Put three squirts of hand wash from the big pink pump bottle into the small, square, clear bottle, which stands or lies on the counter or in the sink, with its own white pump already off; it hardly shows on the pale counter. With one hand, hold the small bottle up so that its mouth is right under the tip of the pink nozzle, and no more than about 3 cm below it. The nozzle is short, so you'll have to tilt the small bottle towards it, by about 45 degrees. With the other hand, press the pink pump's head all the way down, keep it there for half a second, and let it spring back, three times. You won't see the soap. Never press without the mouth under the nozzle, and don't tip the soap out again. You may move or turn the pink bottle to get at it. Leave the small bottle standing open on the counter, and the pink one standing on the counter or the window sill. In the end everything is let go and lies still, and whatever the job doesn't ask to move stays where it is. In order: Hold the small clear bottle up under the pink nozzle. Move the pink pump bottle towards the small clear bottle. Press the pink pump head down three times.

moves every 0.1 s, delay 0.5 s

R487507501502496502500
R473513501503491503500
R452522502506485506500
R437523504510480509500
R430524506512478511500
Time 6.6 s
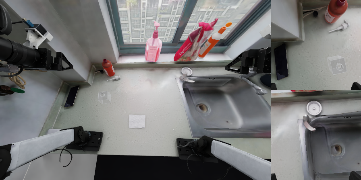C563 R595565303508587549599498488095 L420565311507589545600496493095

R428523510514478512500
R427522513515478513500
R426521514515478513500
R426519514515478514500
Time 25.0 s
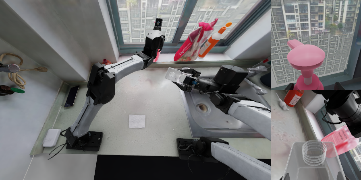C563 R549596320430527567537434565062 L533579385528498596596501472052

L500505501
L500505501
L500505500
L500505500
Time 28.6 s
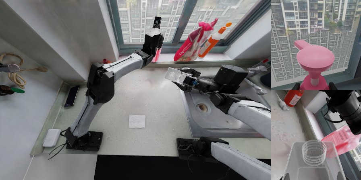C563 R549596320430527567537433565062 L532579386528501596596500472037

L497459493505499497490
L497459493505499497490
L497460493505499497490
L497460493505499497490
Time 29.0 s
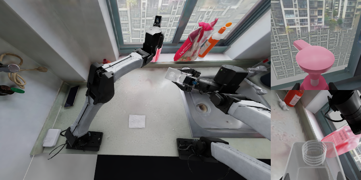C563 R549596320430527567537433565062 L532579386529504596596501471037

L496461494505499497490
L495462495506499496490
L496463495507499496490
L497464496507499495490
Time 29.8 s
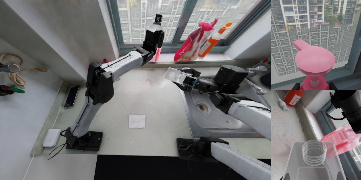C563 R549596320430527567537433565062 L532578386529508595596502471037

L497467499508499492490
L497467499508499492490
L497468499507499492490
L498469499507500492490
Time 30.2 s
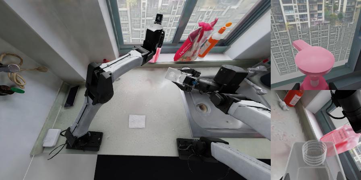C563 R549596320430527567537433565062 L532578385529509595596504471037

L499469499507500492490
L500470499507501492490
L500472499507501492490
L500475499506501493490
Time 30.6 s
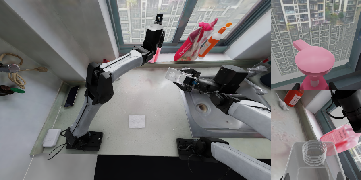C563 R549596320430527567537433565062 L532578385528509596596505472037

L501480499505501494490
L501487500503501496490
L502495500502501497490
L502502500
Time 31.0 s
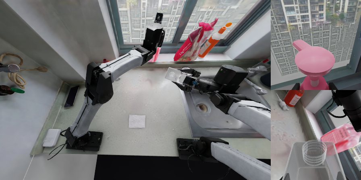C563 R549596320430527567537433565062 L531576385527508596596505472037

L502506500
L502507501
L501507501
L499508493499506501490
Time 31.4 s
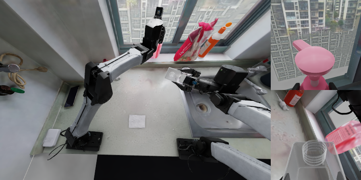C563 R549596320430527567537433565062 L531570385528501596596502472037

L496508486499512501490
L494508476499519501490
L491501473500523499490
L489494472502525497490
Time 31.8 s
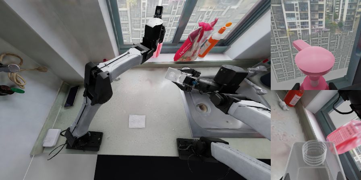C563 R549596320430527567537433565062 L531569385528500596596501472037

L489489472504526496490
L491490470504527496490
L494494467504528496490
L496500465503529497490
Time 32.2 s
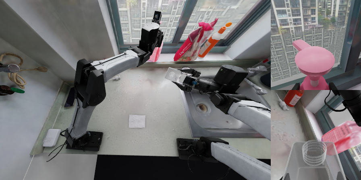C563 R549596320430527567537433565062 L530573379539506592592502461037

L497505464502530498490
L497511464502530499490
L495515463501530500490
L494519463501530500490
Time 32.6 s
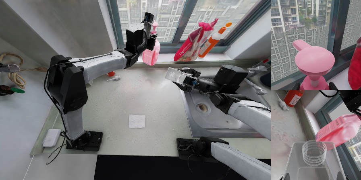C563 R549596320430527567537433565062 L524572371557505582582499443037

L493522462501530500490
L492524461501530500490
L492526460500530500490
L491528459499530501490
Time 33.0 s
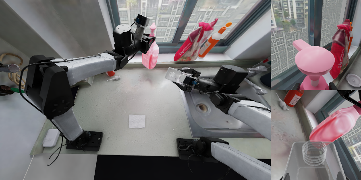C563 R549596320430527567537433565062 L519570361578502562562498422037

L490529459499531501490
L490533461498529502490
L489538464497527502490
L491545472495521503490
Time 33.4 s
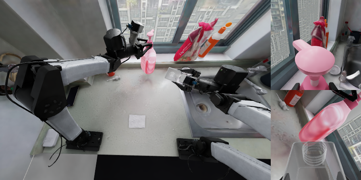C563 R549596320430527567537433565062 L515573352592500540540498408037

L493553479492516504490
L496559489490510505490
L498563498488505506490
L498568505486501507490
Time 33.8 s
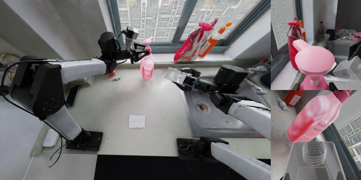C563 R549596320430527567537433565062 L511574342599496513513502401037

L499572509485499508490
L499574510484498508490
L499574511483498508490
L498568511483498508490
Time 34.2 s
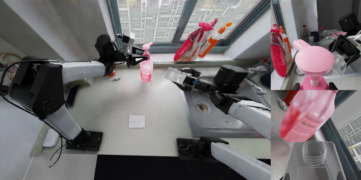C563 R549596320430527567537433565062 L509575334600493495496510401037

L498562510484497508490
L498557509484497508490
L498556509484497508490
L498556509483497508490
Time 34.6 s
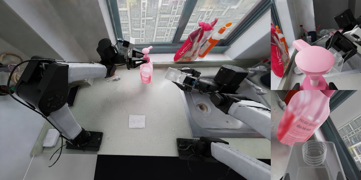C563 R549596320430527567537433565062 L509578333599493492493511401037

L498556509483497508490
L499553509484497508490
L499543508487498507490
L500527506490498505490
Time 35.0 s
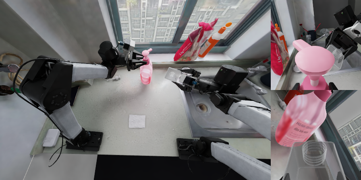C563 R549596320430527567537433565062 L509581333599493492493511401037

L500514503494499503490
L500514502494500503490
L500514502494500503490
L500513502494500503490
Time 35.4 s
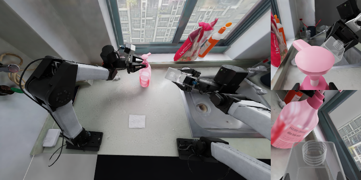C563 R549596320430527567537433565062 L508590334600496494494503400037

L500513501495500503490
L500513501495500502490
L500513500495500502490
L500512500496500502490
L500512500496500502490
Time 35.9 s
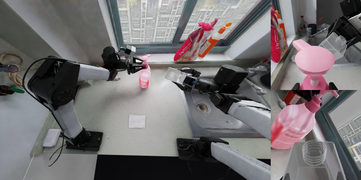C563 R549596320430527567537433565062 L508591335600497495495501400037

L500512500496500502490
L500512500496500502490
L500511500496500502534
L500511500496500502534
L500508499496500501522
L500497496
L501492494
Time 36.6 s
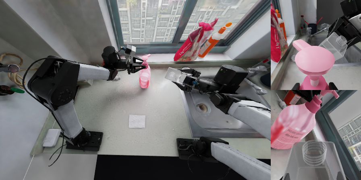C563 R549596320430527567537433565062 L508591335600497495495501400037

L501491495
R497499508501501500490 L490487496502502498500
R494499516502503500490 L479483497
R490498528503506499490 L461474497502500502500
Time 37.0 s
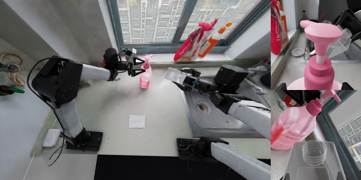C563 R549596320430527567537433565062 L508596336600500497497496400070

R486499537503508499490 L449463497502499504500
R485497545504511498490 L461450493502497513500
R486495550506514498490 L478450489501496521500
R488494549506515499490 L497458487497495527483
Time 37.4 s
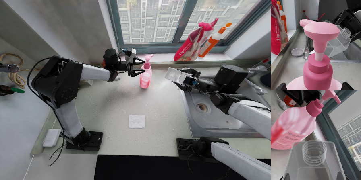C563 R549595320431526567537433564062 L507597336600500497497495400070

R489494547506515499490 L506467486493493532483
R491494542505514499490 L510477484491491534474
R491494538505512499490 L510480482491491534482
R490495528504510500490 L509485481492492530473
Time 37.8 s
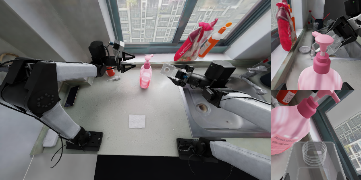C563 R544596330434526570538431562062 L493585338600505503503498400070

R490496520503509500490 L506494483492492526482
R491497510502507501490 L503506488491493521473
R492497505502506501490 L504510493492495517481
R496498504501505501490 L501513496493497512495
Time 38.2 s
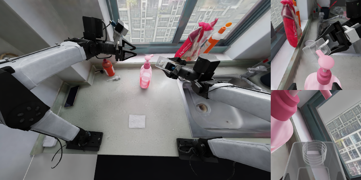C563 R538595343442524577541427554062 L496570339596527510510500401041

R498500504501504501490 L500511496495498508500
R500500503501503501490 L500506495497500505500
R500500503 L502501496
R500500503 L503499496
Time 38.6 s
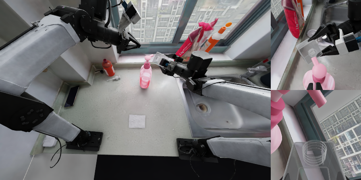C563 R535593347446523581543425550062 L500561335587547516518501402003

R500500503 L504498496
R499501502 L504499497
R499502501 L503499498
R499503501
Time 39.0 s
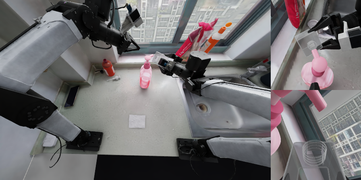C563 R534593348448523582544425549062 L500564335582555516521497402000

R500504500
R500503500
R500502499
hold
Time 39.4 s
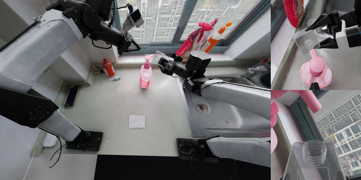C563 R534592348449521583546424547062 L500564334582556515520497402000

hold
hold
hold
hold
